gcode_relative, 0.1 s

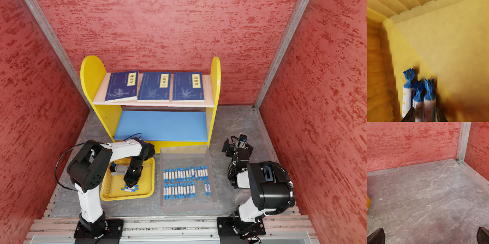R 372 -344 115, 95 -21 -23, -23 -97 -5, 93. L 189 203 25, -36 33 -87, 91 -6 -40, 21. Camera -118 -62 887, 63 0 -77, -1 -100 -1

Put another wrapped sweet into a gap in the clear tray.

T2 G91 G1 X0.9 Y-0.2 Z-0.6 A-0.4 B-0.1 C0.0 S6.5
